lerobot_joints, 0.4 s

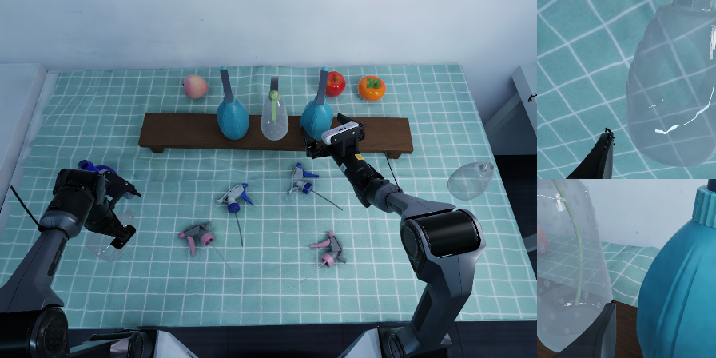R joints 10 116 -56 -17 -47 8, 510 -152 140, 91 38 -18, 39 -92 0, 99. L joints 5 86 -58 15 69 27, 248 369 121, -5 27 -96, -51 -83 -21, 98. Camera 22 -18 857, 43 1 -90, -1 -100 -2
{"right_j1.pos": 9.9, "right_j2.pos": 115.9, "right_j3.pos": -55.6, "right_j4.pos": -17.3, "right_j5.pos": -47.5, "right_j6.pos": 8.4, "right_grip.pos": 99, "left_j1.pos": 4.8, "left_j2.pos": 86.2, "left_j3.pos": -58.0, "left_j4.pos": 15.1, "left_j5.pos": 69.0, "left_j6.pos": 26.6, "left_grip.pos": 98}

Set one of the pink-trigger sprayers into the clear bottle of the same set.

{"right_j1.pos": 12.8, "right_j2.pos": 100.2, "right_j3.pos": -46.6, "right_j4.pos": -19.5, "right_j5.pos": -33.3, "right_j6.pos": 12.7, "right_grip.pos": 45, "left_j1.pos": 4.8, "left_j2.pos": 86.2, "left_j3.pos": -58.0, "left_j4.pos": 15.1, "left_j5.pos": 69.0, "left_j6.pos": 26.6, "left_grip.pos": 100}
